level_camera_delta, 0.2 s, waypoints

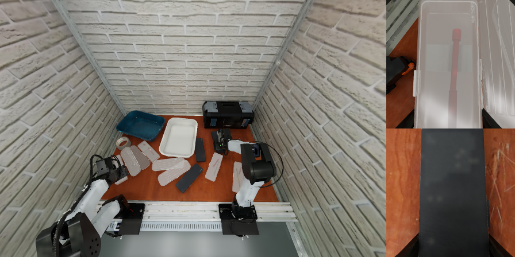R 209 785 466, -6 87 50, 99 0 13, 69. L -462 764 240, -27 87 40, 82 -1 57, 68. Camera 800, 1 78 63, 100 -1 0

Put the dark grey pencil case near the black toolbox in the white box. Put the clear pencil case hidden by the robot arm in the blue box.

R502467479499500500474 L497436529498501500476
